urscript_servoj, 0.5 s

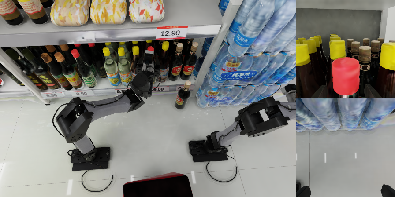R joints -85 92 93 -88 -27 -84, 102 -591 88, 46 1 -89, -1 -100 -2, 92. L joints -57 96 63 48 -45 10, 359 -24 214, 96 -19 18, -19 -98 -2, 50. Camera -168 22 787, 47 -3 -88, -7 -100 0
servoj([-1.4894, 1.6125, 1.6157, -1.5274, -0.4665, -1.4626]) # right
rq_move(0) # right
servoj([-0.9957, 1.6797, 1.1005, 0.8309, -0.7921, 0.1760]) # left
rq_move(117) # left

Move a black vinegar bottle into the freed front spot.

servoj([-0.9910, 1.6852, 1.1108, 0.8309, -0.7806, 0.1693]) # left
rq_move(115) # left
